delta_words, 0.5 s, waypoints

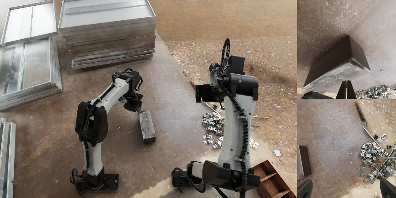R 250 538 388, -1 87 50, 100 0 1, 94. L -61 754 443, 25 96 -8, 49 -5 87, 2. Camera 881, 0 82 57, 100 0 0

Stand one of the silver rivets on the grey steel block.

R right 0 L right 25 down 6 away 2 tipnear 5 ccw 5 tipright 7 close 2
